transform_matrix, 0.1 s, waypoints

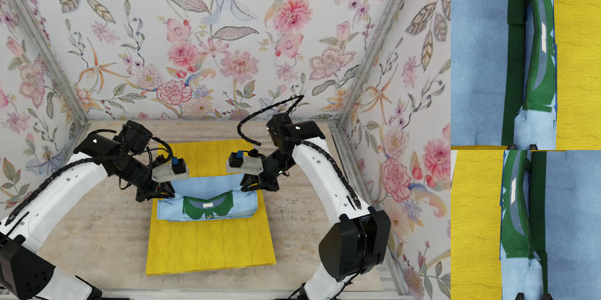R 269 -119 236, -8 63 -77, 99 10 -3, 12. L 249 86 228, 1 -57 -82, -99 -11 6, 9. Camera -133 -64 877, 64 0 -77, 0 -100 0
right matrix: -0.058 0.995 -0.083 0.269 0.772 0.097 0.629 -0.119 0.633 -0.027 -0.773 0.236; gripper: 0.012
left matrix: 0.124 -0.992 0.008 0.249 -0.816 -0.106 -0.568 0.086 0.564 0.063 -0.823 0.228; gripper: 0.009

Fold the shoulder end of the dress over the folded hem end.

right matrix: 0.032 0.997 -0.075 0.319 0.748 0.026 0.663 -0.119 0.663 -0.077 -0.745 0.236; gripper: 0.007
left matrix: 0.133 -0.991 0.005 0.299 -0.767 -0.106 -0.633 0.076 0.628 0.080 -0.774 0.238; gripper: 0.006
